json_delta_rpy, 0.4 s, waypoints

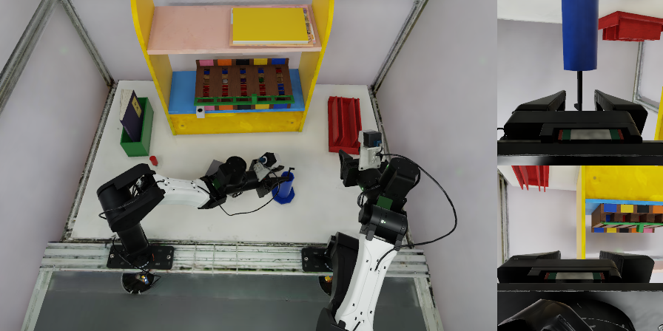R 216 -300 310, 93 17 -33, -17 98 0, 50. L 225 -133 167, 33 -92 -20, 94 33 0, 36. Camera -198 -24 969, 49 -1 -87, 1 -100 1

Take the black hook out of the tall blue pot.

{"right": {"position": {"x": 0.0, "y": 0.1, "z": 0.1}, "rotation": {"roll": 0.0, "pitch": -0.1, "yaw": 0.0}}, "left": {"position": {"x": 7.8, "y": -19.6, "z": -5.7}, "rotation": {"roll": 0.2, "pitch": 0.3, "yaw": 0.8}, "grip": 0.38}}
